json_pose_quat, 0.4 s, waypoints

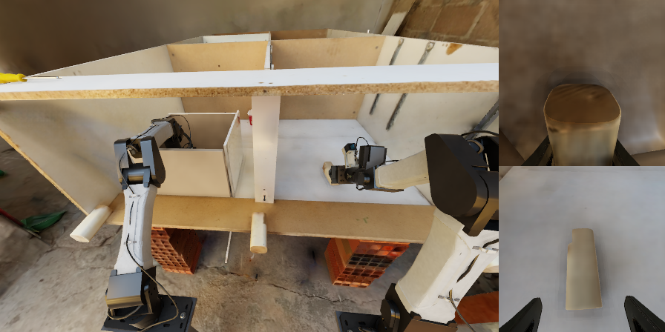R 483 -304 79, 81 7 -59, 8 -100 0, 80. L 488 370 40, 0 -4 -100, -21 -98 4, 47. Camera -84 2 565, 77 9 -63, 9 -100 -4
{"right": {"position": [0.483, -0.304, 0.079], "rotation": [0.018, -0.890, -0.038, -0.455], "gripper": 0.080}, "left": {"position": [0.488, 0.370, 0.040], "rotation": [0.021, 0.994, -0.106, 0.004], "gripper": 0.047}}

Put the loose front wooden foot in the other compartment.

{"right": {"position": [0.483, -0.303, 0.079]}, "left": {"position": [0.519, 0.334, 0.117], "rotation": [0.136, 0.977, -0.062, 0.151], "gripper": 0.000}}
